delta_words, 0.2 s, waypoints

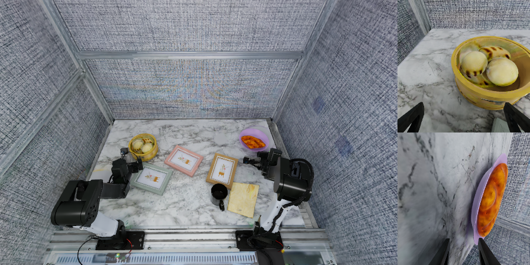R 356 867 557, -1 57 82, -1 -82 57, 37. L -381 816 504, -17 38 91, 99 6 16, 95. Camera 896, 0 76 65, 100 0 0

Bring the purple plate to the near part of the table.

R left 1 down 3 away 17 tipaway 0 close 1
